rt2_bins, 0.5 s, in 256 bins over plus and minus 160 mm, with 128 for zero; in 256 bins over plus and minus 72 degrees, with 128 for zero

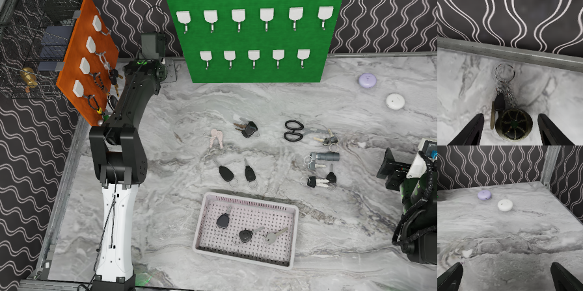R 364 -343 88, 93 -16 -33, -18 -98 -4, 90. L 664 324 45, 61 22 -76, 22 -97 -11, 57. Camera -3 -1 868, 44 13 -89, 7 -99 -11

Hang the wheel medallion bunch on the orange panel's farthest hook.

0 128 128 128 128 128 128 0 127 128 121 128 129 128 98
